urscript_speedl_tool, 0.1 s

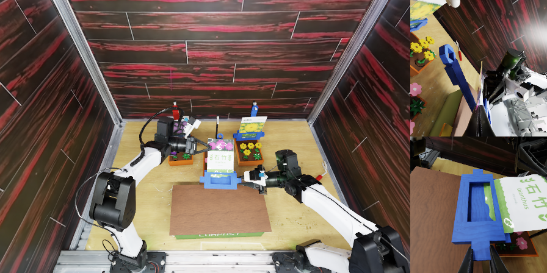R 135 717 362, -90 40 15, 3 -31 95, 20. L 11 656 475, 99 14 -2, 10 -82 -56, 3. Camera 914, 0 78 63, 100 0 0

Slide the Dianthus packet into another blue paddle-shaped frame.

speedl(in_tool([0.000, 0.000, 0.000, 0.00, 0.00, 0.00]), a=5) # right
rq_move(235) # right
speedl(in_tool([-0.044, -0.020, -0.002, -0.03, -0.03, -0.32]), a=5) # left
rq_move(255) # left
